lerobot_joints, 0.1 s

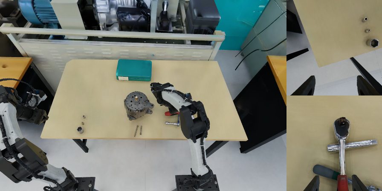R joints 23 126 99 -73 45 111, 401 -271 77, 15 -70 -70, -99 -14 -7, 47. L joints 36 92 89 -76 16 54, 290 460 195, 31 -12 -94, -35 -94 0, 60. Camera -99 -23 948, 56 -2 -83, -2 -100 1
{"right_j1.pos": 22.8, "right_j2.pos": 126.4, "right_j3.pos": 98.7, "right_j4.pos": -73.2, "right_j5.pos": 44.7, "right_j6.pos": 110.8, "right_grip.pos": 50, "left_j1.pos": 35.8, "left_j2.pos": 92.0, "left_j3.pos": 88.7, "left_j4.pos": -75.6, "left_j5.pos": 16.4, "left_j6.pos": 54.4, "left_grip.pos": 64}

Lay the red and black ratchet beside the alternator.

{"right_j1.pos": 21.7, "right_j2.pos": 128.0, "right_j3.pos": 99.4, "right_j4.pos": -78.1, "right_j5.pos": 45.0, "right_j6.pos": 113.0, "right_grip.pos": 51, "left_j1.pos": 35.8, "left_j2.pos": 92.0, "left_j3.pos": 88.7, "left_j4.pos": -75.6, "left_j5.pos": 16.4, "left_j6.pos": 54.4, "left_grip.pos": 64}
